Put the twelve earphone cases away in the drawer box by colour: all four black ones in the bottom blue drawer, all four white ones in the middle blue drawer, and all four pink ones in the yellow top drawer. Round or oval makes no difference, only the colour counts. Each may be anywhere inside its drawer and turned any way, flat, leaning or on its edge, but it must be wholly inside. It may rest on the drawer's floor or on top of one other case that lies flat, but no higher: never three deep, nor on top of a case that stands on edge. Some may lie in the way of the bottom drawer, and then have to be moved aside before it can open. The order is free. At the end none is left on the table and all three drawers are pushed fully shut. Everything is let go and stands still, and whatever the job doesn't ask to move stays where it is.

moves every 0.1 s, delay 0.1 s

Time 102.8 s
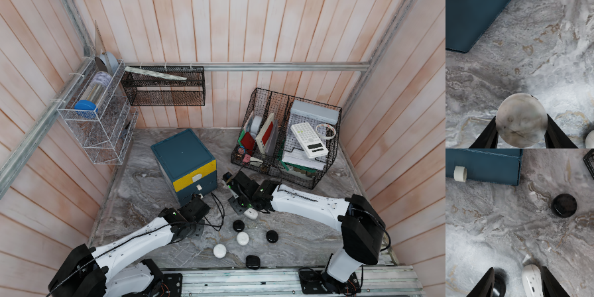C551 R511702345471585544577494563048 L469711320505595532597503476048

R474482507519504516500 L481464484495516498500
R473480508519504517500 L482465485495517498500
R474479508519505517500 L483466485496517497500
R472478508519505518495 L484466491499514497500
R471479508519505519495 L484465496501511496500
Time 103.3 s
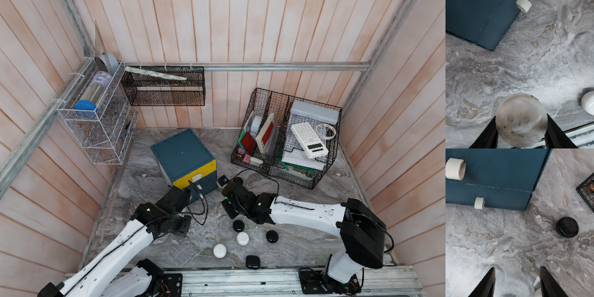C551 R502699345461570559579492561045 L461694320512594532594500465048

R474482508518505518500 L487469498502509496500
R473485507518505520500 L488471501503506496500
R473489505517505519500 L490474502503505497500
R478491503514505517500 L493481501502504497500
R479492502513504515500 L497486502502504498500
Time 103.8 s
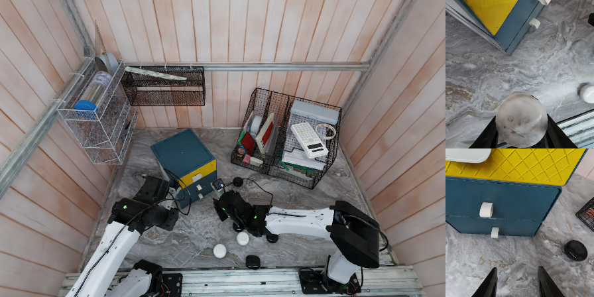C551 R493697346453553571581494558044 L454684322513592536594500465048

R481492501512503514500 L499491501501504498500
R485495501509502511500 L501493501502503497500
R487496500507501508495 L502494501502503497500
R488494500506501507495 L504497500501503497500
R488495500505501506500 L504497500501503497500
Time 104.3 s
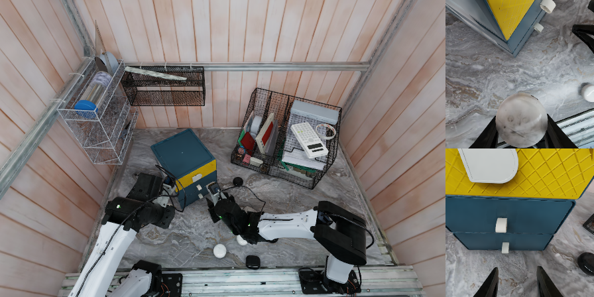C551 R487697347450542576583497556039 L453682322513592537593501464048

R487495499505501506500 L504497501502502497500
R487492500504500506500 L504497501502502497500
R486490501504500506500 L505497501502502497500
R486489501503500505500 L505497501501502497500
R488491500503500505500 L505497501501502497500
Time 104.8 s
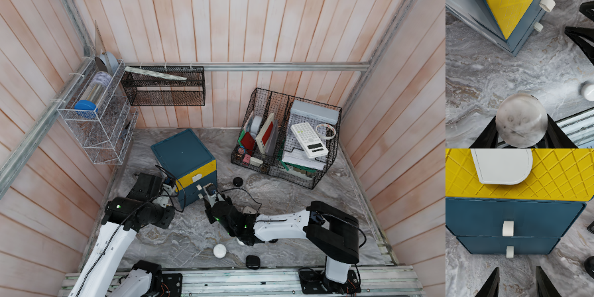C551 R484697347449540577583497556039 L453682322513592537593501464048

R491494499502500504500 L504497501502502497500
R495496499502500503500 L504497501502502497500
R495496499502500503500 L505497501502502497500
R495495499502500503500 L505498501501502497500
R495495499502500503500 L505498502501502497500
R495495499502500503500 L504497501502502497500
R496496499502500503500 L505497501502502497500
R496496499502500503500 L505497501502502497500
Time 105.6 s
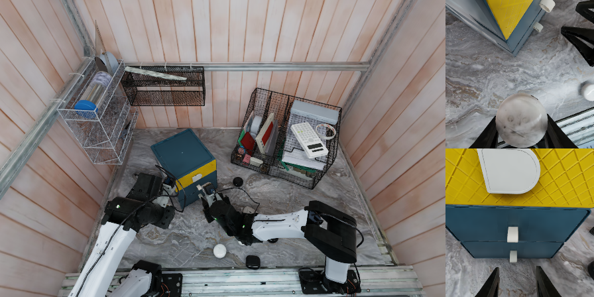C551 R483696347449539577583498556039 L453682322513592537593501464048

R496496499502500503500 L505498501501502497500
R497496499501500503500 L504498502501502497500
R497497499 L504497502502502497500
R497497499 L505497501502502497500
R497497499 L505497501502502497500
R497497499 L504497501502502497500
R497497499 L504498502502502497500
R498497500 L504498501501502497500
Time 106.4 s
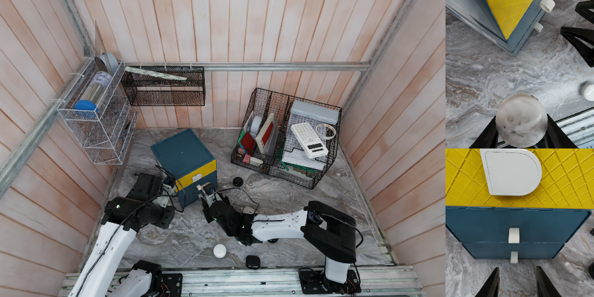C551 R482696347448538577583498556039 L453682322513592537593501464048

R498498500 L505498501501502497500
L505497501502502497500
L504497501502502497500
L504497501502502497500
R498501503500500499500 L504498502502502497500
R496503505500499498500 L505498502501502497500
R491504512499498497500 L505498501501502497500
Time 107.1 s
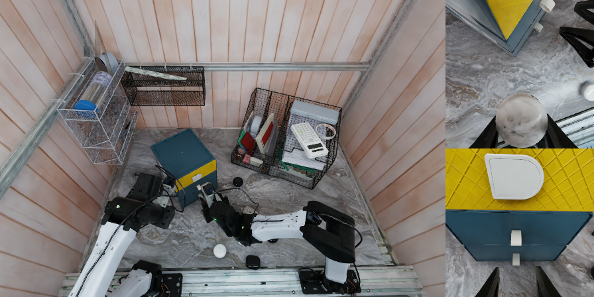C551 R481695347448537577583499556039 L453682322513592537593501464048

R489505518499498497500 L505497501502502497500
R488505519499498497500 L505497501502502497500
R492506520498499497500 L504497501502502497500
R495507515498499497500 L504498502502502497500
R497506512498498497500 L504498502502502497500
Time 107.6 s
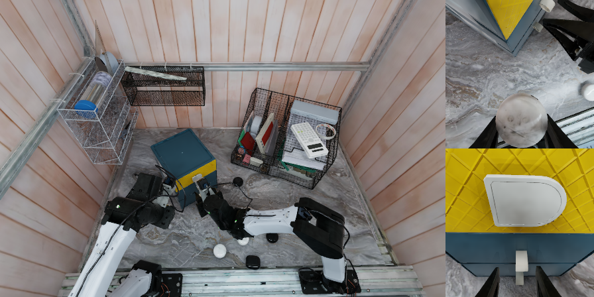C551 R475695353448536577583499556039 L453682322513592537593501464048

R499506508498498497500 L505498501501502497500
R500506507498499497500 L505498501501502497500
R501506505498499497495 L505497501502502497500
R502506504498499497495 L504497501502502497500
R503507503498499497492 L504497501502502497500
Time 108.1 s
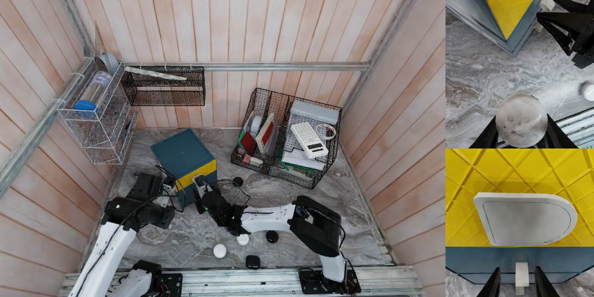C551 R475695355448536577583499556033 L453682322513592537593501464048

R503507503498499497492 L504498501502502497500
R503506503499499497492 L505498502501502497500
R502506504499499497492 L505498502501502497500
R502506504499499498492 L504498501502502497500
R503506504499499498492 L505497501502502497500
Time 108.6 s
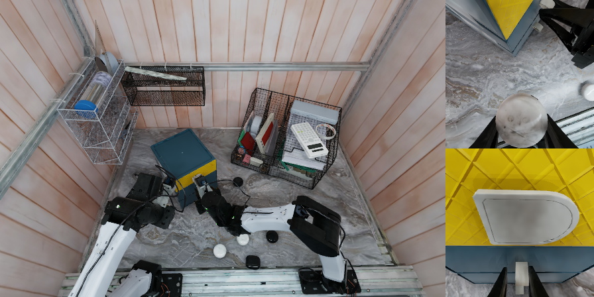C551 R475695355448536578583499556019 L453682322513592537593501464048

R507504498499500499492 L505497501502502497500
R511502491499501500493 L505498502501502497500
R518502481499501501494 L504498502501502497500
R526501473499502501495 L504497501502502497500
R532502466499503500495 L505497501502502497500
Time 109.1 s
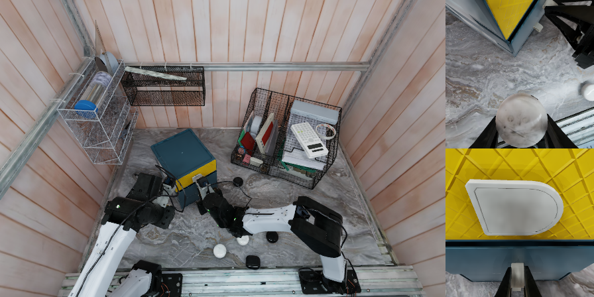C551 R479695350448535578583499556014 L453682322513592537593501464048

R533502464499503500506 L504497501502502497500
R527502474499503500500 L505498502502502497500
R527503474499503500500 L505498502501502497500
R528503474498503500500 L505498501502502497500
R527503476498503499500 L504497501502502497500
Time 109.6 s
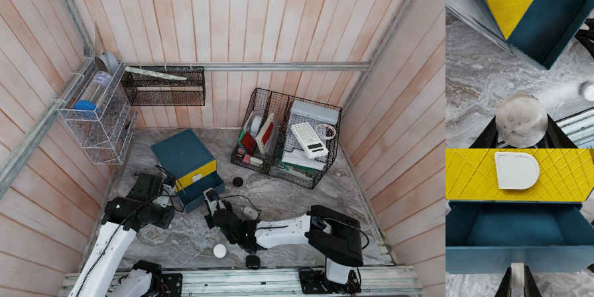C551 R487695338449535578583499555014 L453682322513592537593501464048

R524504477498502499500 L504497501502502497500
R522505480498502498500 L505498502501502497500
R522505480498501498500 L505498502501502497500
R519505482498501497500 L505497501502502497500
R516505485498500497500 L504497501502502497500
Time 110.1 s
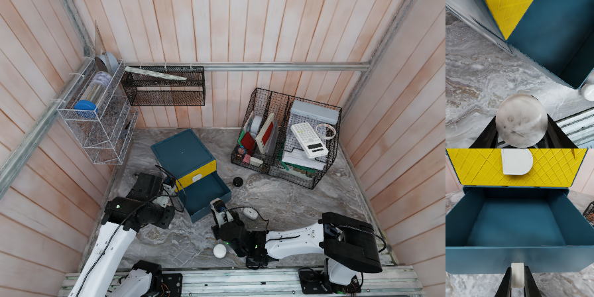C551 R492695331449535579584499555014 L453682322513592537593501464048

R514504487498500497500 L504497501502502497500
R513504488 L505498501502502497500
R513504488498499498500 L505498501501502497500
R512503489 L505498502501502497500
R510502489 L504498502501502497500
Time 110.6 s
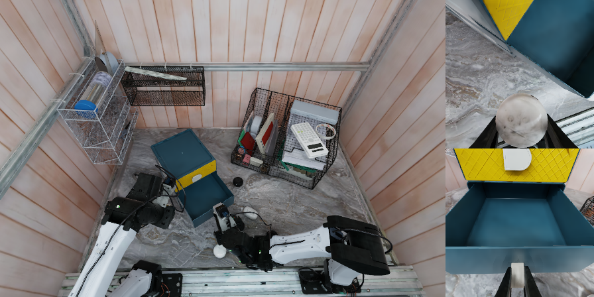C551 R494695327449535579584499555014 L453682322513592537593501464048

R508501490499498499500 L505497501502502497500
R507501492 L505497501502502497500
R507501493 L505497501502502497500
R506501494 L504497502502502497500
R506501495 L504498502502502497500
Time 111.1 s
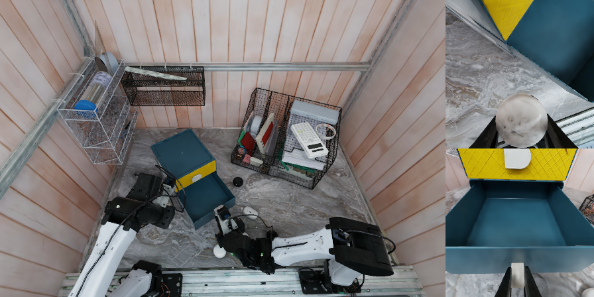C551 R494695326449535579584499555014 L453682322513592537593501464048

R505501495 L504498502501502497500
R505501495 L504498502501502497500
R505501495 L504498502501502497500
R505501495 L504497502502502497500
R505501495 L503498502502502498500
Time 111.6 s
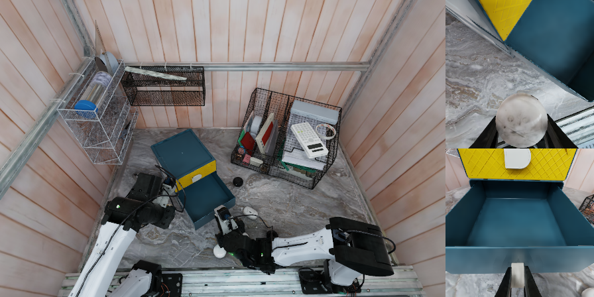C551 R495695326449535579584499555014 L453682322514592536593500464048

R505501496 L503498502502501498500
R503501498 L503498502502501498500
L503498502502501498500
L503498502
L503498502
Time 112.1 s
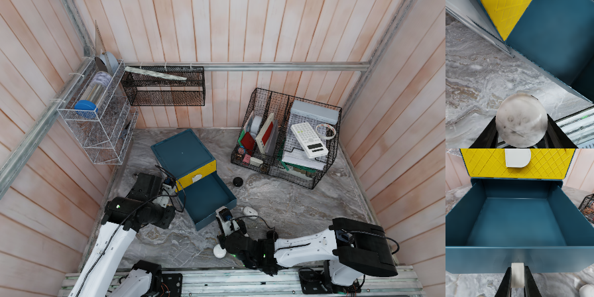C551 R496695325448535578583499555014 L453682322514592536593500464048

R500501499499499499525 L506498507
R501501499499499498525 L510498512502502499500
R501500500499500498515 L514498513500508502500
R502500501 L516499512498513505500
R506501497 L517500512495517507500
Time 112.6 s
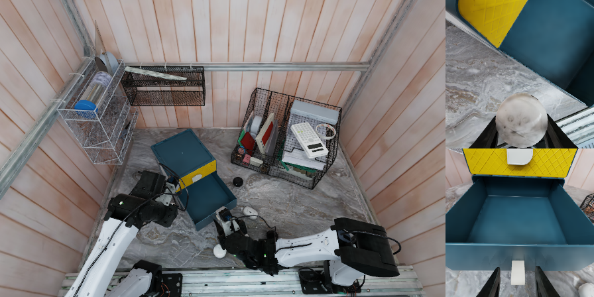C551 R496696324448537577582498557037 L458681324515593533590501456048

R509502494500502499500 L518500511494520509500
R521501487500503496500 L519499510493522510500
R531499483500504494500 L519500509492523510500
R539490486500505493500 L516499507493521509500
R543483490501506493500 L513500505493519508500
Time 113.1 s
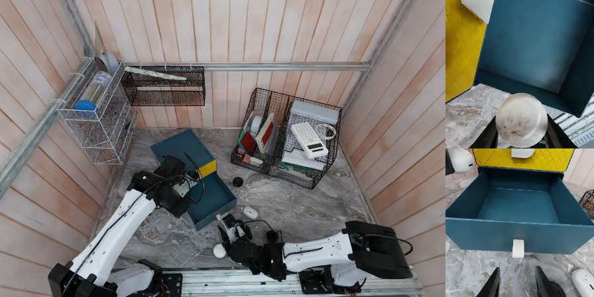C551 R503693317447540575581496559037 L467681330512597520575504434048

R544482494501506492500 L511501503493518508500
R542481494502506492500 L509501503494515506500
R541481495502506492500 L509501503494512505500
R539479495502506493500 L508500502495511505500
R531481498502506494500 L506500500496509504500
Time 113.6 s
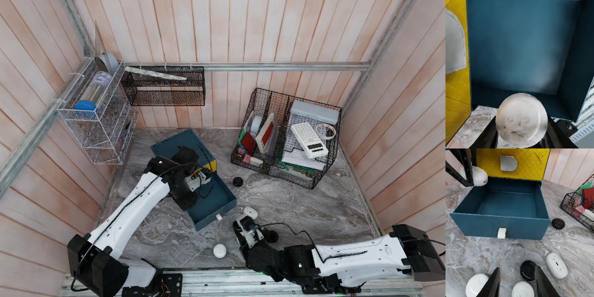C551 R517682312449541575581494558037 L471681333508599513563505423048

R529475499503506496500 L506501500496507503500
R530472499503505497500 L505501500496506503500
R534467497503505498500 L506500501496506503500
R529471499503505498500 L505501500496505503500
R525469499503506500500 L504501499497504502500
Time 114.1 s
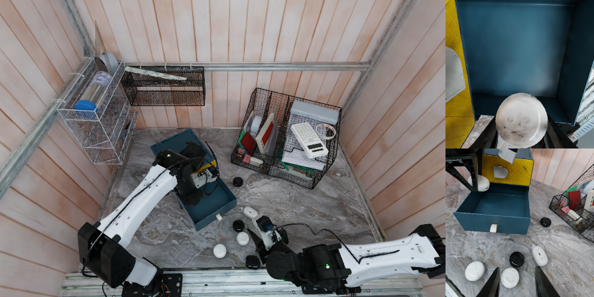C551 R526672309448541575581494559037 L474680335508599511559504419048

R523471500503506500500 L503501498497503502500
R521469499503505502500 L502501498497502502500
R520470501503505504500 L502500498497502502500
R515480503503506502500 L501501498498502502500
R513483503503505501500 L500502497498502501500
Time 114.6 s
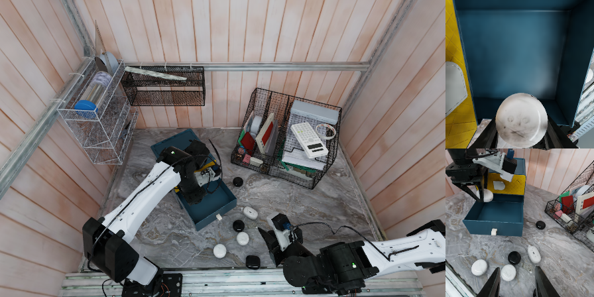C551 R531663306447539575581497558037 L476680336507599510557504418048

R510484502503505501500 L499502496
R509482501503504502500 L498502496
R509482502503504502500 L498503496
R508483503503504502500 L499502496
R508484503503504502500 L498503496
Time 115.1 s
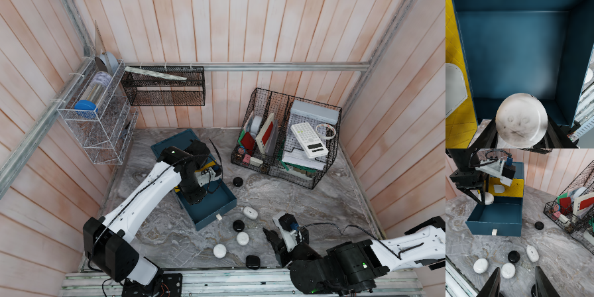C551 R534659305446539575581498559037 L476680336507599510557504418048

R507484502503504502500 L498503496
R507484502503504502500 L499502496
R506486503503505502500 L498503496
R505488505503505502500 L498503496
R504491506503505501500 L498503496
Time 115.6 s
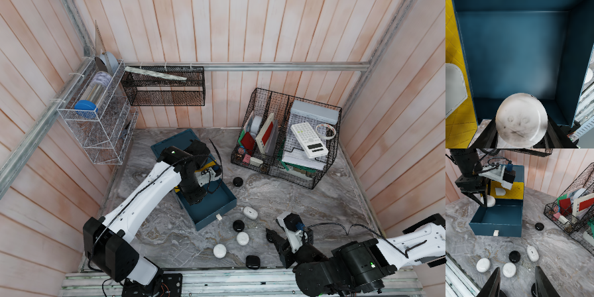C551 R535657304445538575581499559037 L476680336507599510557504418048

R503491506503504501500 L498503496
R503491505503504501500 L498503496
R503491505503504501500 L499502496
R502491505503504501500 L499502496
R502491505503504501500 L499502497
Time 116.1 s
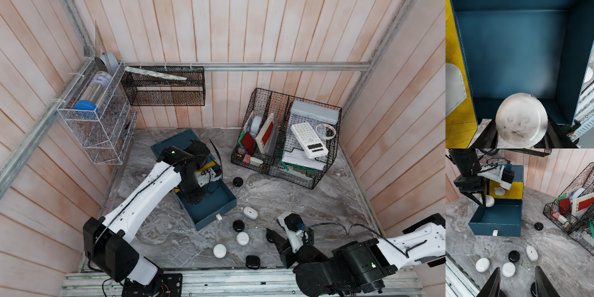C551 R535657304446538575581499559037 L476680336507599510556504417048

R502491505503504502500 L499502498
R502491505503504502500 L500502498
R502491505503504502500 L500502498
R502491505503504501500 L500502498
R502491505503504501500 L500502498
R501492504503504501500 L500502498
R502493504502504501500 L500502498
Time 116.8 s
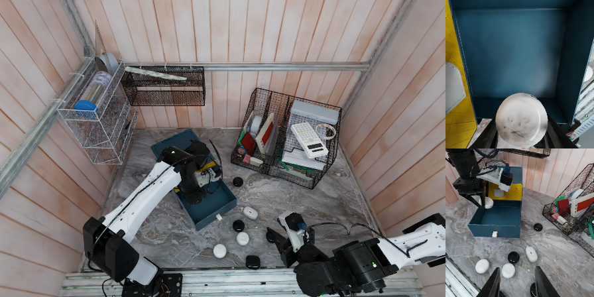C551 R535656304446537575581499558037 L476680336507599509556504417048

R502494504502503501500 L500502498
R502494504502503501500 L500502498
R501495503502503501500 L500502499
R500495503502503500500 L500502499
R501495503502503500500 L500502499
R501494503502502500500 L500502499
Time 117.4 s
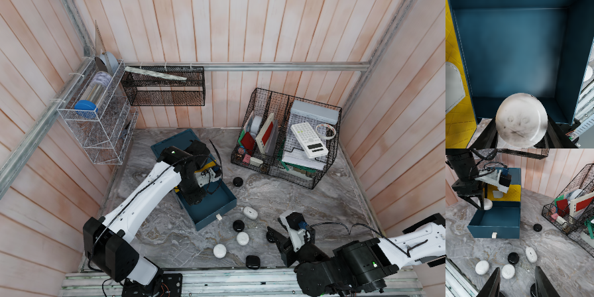C551 R536656304446537576582500558037 L476680335506599509556504417048

R501494503502502501500 L500502499
R501495503502502501500
R500495503502502500500
R500496503502502500500
R500496503502502500500
R500496503502502500500
R500496503502502500500
R494503503502500498500 L501506502501499500500
R488510504501497497500 L502513504503499499500
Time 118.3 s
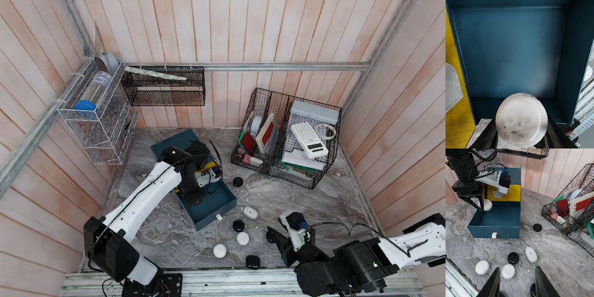C551 R536655304446537576582500558038 L476681335506600508556503417048

R486524507498494493500 L502526503500499500500
R486534510495491490500 L502533503499499501500
R487528506494491491500 L503525505500499501500
R487529507492490490506 L503523505499499501500
R487533510489490488506 L503522505499499501500
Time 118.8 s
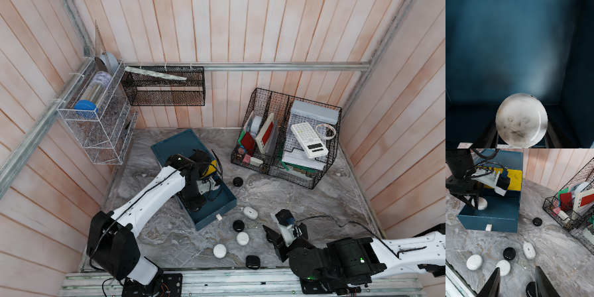C551 R533665308446546571578495562040 L475693333503600502556500417048

R490534512490492488500 L502520503499499501500
R490538511488492487500 L501517502
R489541510486491486500 L501513503501499500500
R490539511486492487500 L501510503
R491539515485493489507 L501507502501499500500
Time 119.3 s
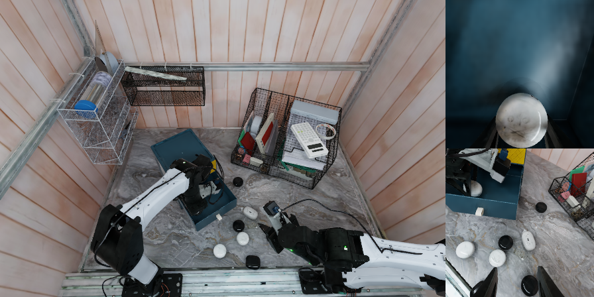C551 R533679316455565562576491564043 L474700333501600499556498417048

R490538517483493490507 L501505501
R491528514486495494500 L501503502501499500500
R490528514486495494500 L500502501500499501514
R489526516485495495500 L500501501500499501510
R489522517487496496500 L500500501500499501505
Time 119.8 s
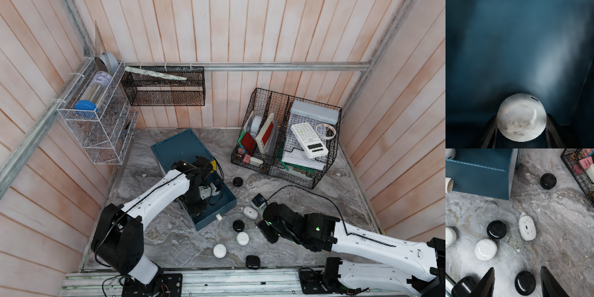C551 R533693323465582546574493567049 L474702332500600498556498417059

R491523520487498496507 L500499500
R492525520487499496507 L499498499
R492518517490500498500
R495520517491501498500 L498491498500500501500
R495520516493500499500 L497484497499500501500
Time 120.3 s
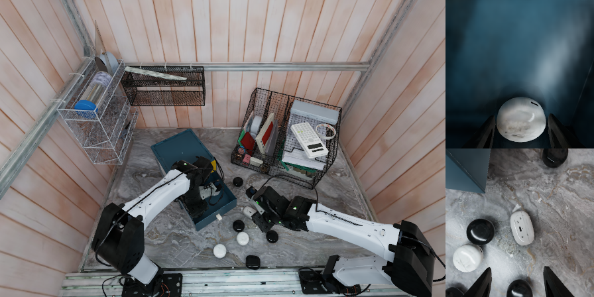C551 R534705330475591533576498565056 L474702332500600497556498417058

R495517515495500500500 L498472498501500500500
R497515511497500500500 L500461501505501498500
R495506506 L499460499510504495500
R496504504 L497461496515506493500
R498505503 L494460490519507490500
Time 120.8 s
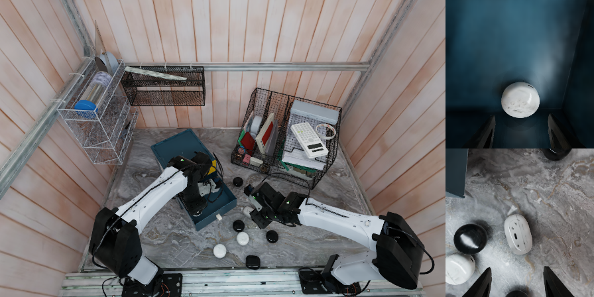C551 R533708332475592531576498564056 L474692332504600503554501416058

R498505502 L492460487521508490500
R499505502 L490463483522508490500
R499506502 L489466483521508491500
R499505502 L493477489516506494500
R499506502 L494481491514505495500
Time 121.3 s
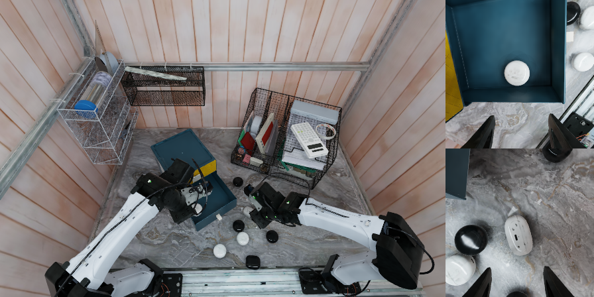C551 R533708333475592531576499565056 L469678323517595527548516414058

R499506502 L495484492512504496500
R499506502 L494484491512503495500
R499506502 L495483493511503495500
R499506502 L495486494508502497500
R499504501 L496490495506502498500
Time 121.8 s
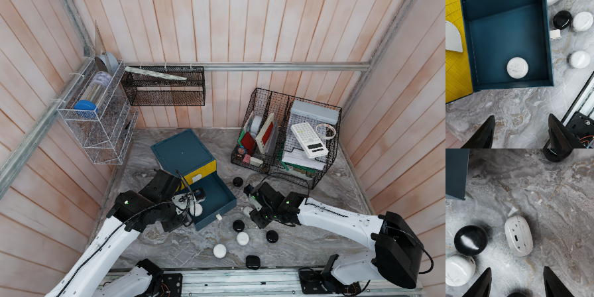C551 R533709333476592530576499565056 L467672319524590538545524414058

L497491495505501498500
L497491495505501498500
L498490496504501498500
L498489497504500498500
L499489498504500498500
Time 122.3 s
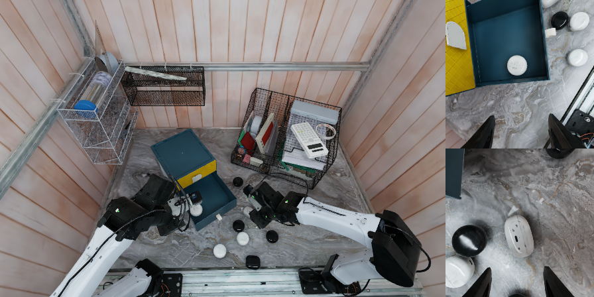C551 R533709333475592530576499565056 L465671316524589539544526414058

L500489500505500498500
L500489502505500498500
L501489503505500498500
L501489504505500498500
L501489504505499498500
L501489504505499498500
L501489504505499497500
L501489504505499498500
L501489504505500498500
L501489504505500498500
L501489504505499498500
L501489504505499497500
L501489504505499497500
R496503505500499502500 L501489504505499498500
R492506509501498503500 L502489504505500497500
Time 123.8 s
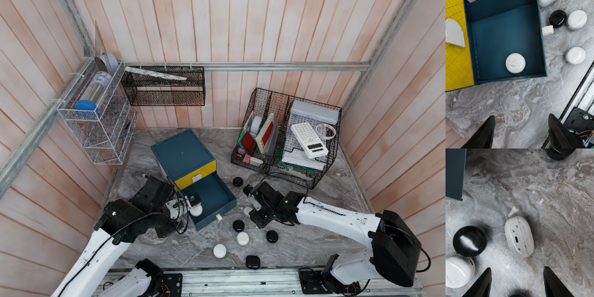C551 R532710334475592530576500565056 L465671315524589539544526414058

R488516515502497503506 L501489504505499497500
R485524518502496502506 L501489504505499498500
R488528515501497501500 L502489504505500498500
R492528510 L501489504505500497500
R495521505500499500500 L501489504505499497500
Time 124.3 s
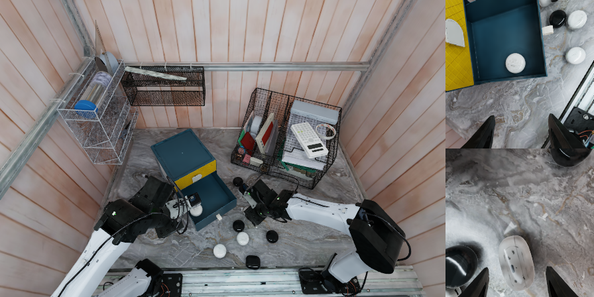C551 R528718339474592529574500567061 L465671315524589539544526414058

R499519501 L501489504505499497500
R502516498498500499500 L501489504505500498500
R504513496 L501489504505500498500
R505511495498500498495 L501489504505500497500
R505509494498500498495 L501489504505499497500
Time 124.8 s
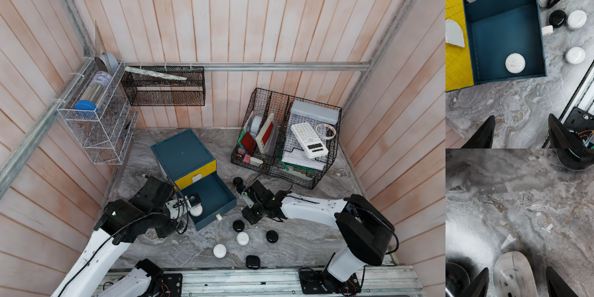C551 R527721341473592530574500567059 L465671315524589539543526414058

R506509493498500498492 L501489504505499497500
R505508493498500498492 L502489504505499497500
R506509493497500498492 L501489504505499497500
R507510492497500497492 L501489504505499498500
R508501491496499497492 L501489504505499498500
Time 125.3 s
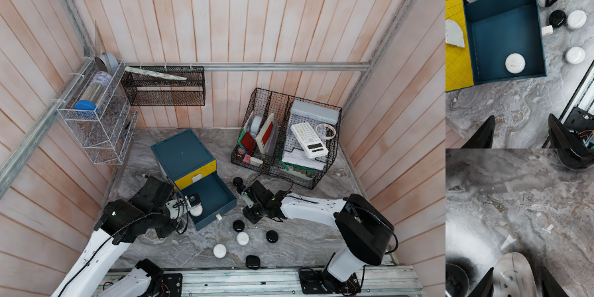C551 R527722341473592529574501567046 L465671315525589539543526414058

R508492490496499496492 L501489504505499498500
R510480487495496495492 L501489505505499498500
R510468486495493495492 L501489505505499498500
R508454485496486496495 L501490504505499498500
R508448484495480497495 L500491504504499498500
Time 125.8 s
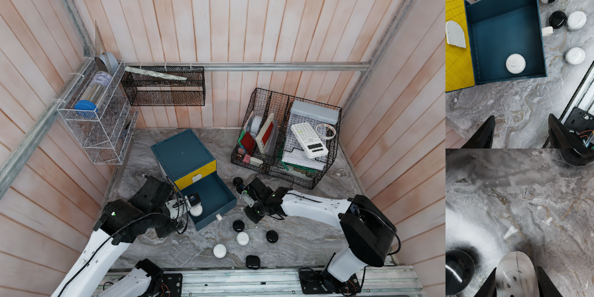C551 R528714339475594525571500571041 L465670316525589539544526414058

R509445483495476497506 L500491504504499498500
R511444482494473496500 L500491504504499498500
R507446483494473496500 L501491504504499498500
R502447485494473497500 L501491504504499498500
R486456486495473498500 L501493504504499498500
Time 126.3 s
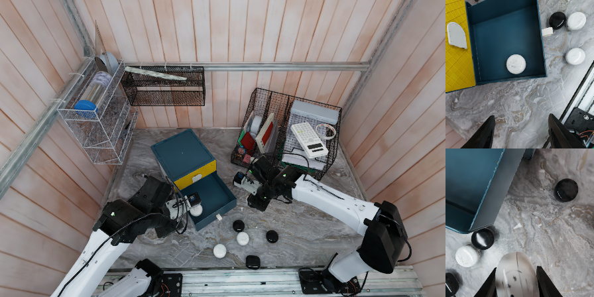C551 R526686341467593517545500589041 L465670316525588540544526414058

R473467487494473497500 L501494503503499498500
R465485487494474497500 L501494503503499499500
R462494486494475497500 L501495503503499499500
R467499484494478497500 L501495504503499499500
R466500487495479498500 L500495504503499499500
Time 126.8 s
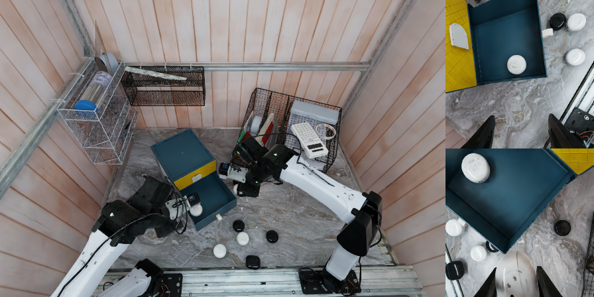C551 R512678343464593508521500598041 L465669316525588540544527414058

R464501488495479499500 L500495504503499499500
R467503488495481499500 L500495504503499499500
R467506489495484499500 L501495504503499499500
R470507489495486498500 L501495504503499499500
R472507491496488499500 L501495504503499499500
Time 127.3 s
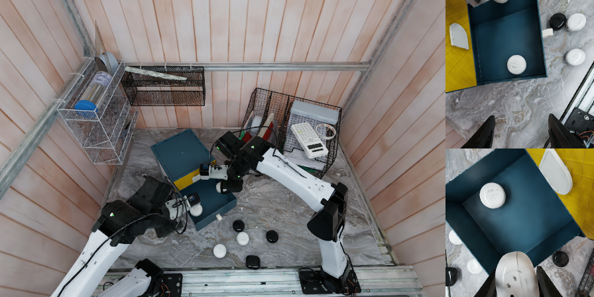C551 R496678345462593501502500600041 L465669316525588540544527414058

R483507489496491498500 L500495504503499499500
R488507488496494498500 L500495504503499499500
R489505488496496498500 L500495504503499499500
R486505490496496499500 L501495504503499499500
R487507490496496499500 L501495504503499499500
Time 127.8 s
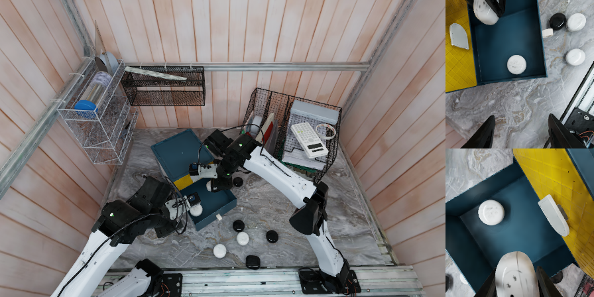C551 R489679347461592500496498600041 L465669316526588540544527414058

R491508489496497498500 L500496503
R494507488496497498500 L500496503
R493505488496497498500 L500497503
R492505490496498499500 L500497503
R492507490496498498500 L500497503
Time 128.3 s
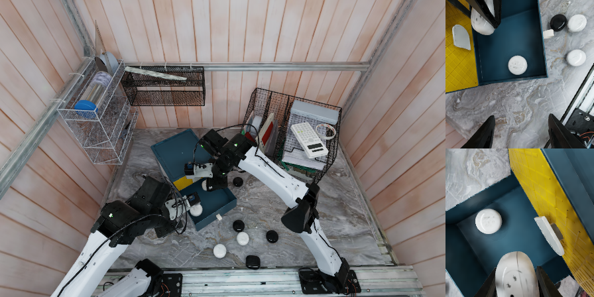C551 R485679348459591500495498600041 L465669316526588541544527414058

R495509489496498498500 L500497503
R497508488496498497500 L500497503
R499506487496498497500 L500497503
R499506487496498498500 L501497503
R500506487496499498500 L501497503
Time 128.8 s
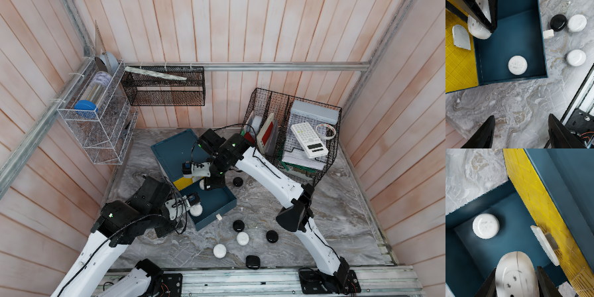C551 R484680349459591500494498600041 L465669316526587541544527414058

R500507487496499497500 L500497503
R499500488497499499500 L500497502
R498497489 L500498502
R498498489497498500500 L501498502
R499499489497498499500 L500498502
